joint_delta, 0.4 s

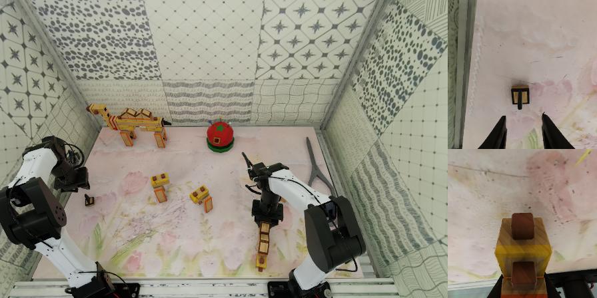R joints 21 92 62 -72 -7 31, 200 -211 64, -25 3 -97, -19 -98 2, 31. L joints 27 109 90 -66 1 10, 340 473 89, 7 2 -100, 29 -96 0, 38. Camera -107 -68 869, 63 0 -77, -1 -100 0

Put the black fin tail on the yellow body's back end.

R501504497517503502469 L504525494488492494499
